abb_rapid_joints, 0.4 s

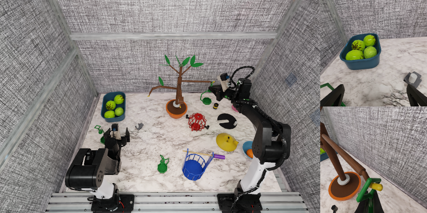R joints -4 110 85 5 -45 -16, 546 -228 256, 72 65 -24, 67 -74 4, 7. L joints 0 90 9 70 -6 4, 354 320 109, 98 10 -19, 8 -99 -9, 93. Camera -123 70 887, 64 0 -77, 0 -100 -1
T_ROB_R: MoveAbsJ [-4.4,109.6,84.9,5.1,-44.7,-16.0], vmax, fine, tool0;
T_ROB_R: g_MoveTo 7.4;
T_ROB_L: MoveAbsJ [0.0,89.6,8.9,69.8,-5.9,4.2], vmax, fine, tool0;
T_ROB_L: g_MoveTo 92.8;

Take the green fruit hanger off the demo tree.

T_ROB_R: MoveAbsJ [-6.7,108.7,87.0,2.3,-46.6,-17.3], vmax, fine, tool0;
T_ROB_R: g_MoveTo 0.0;
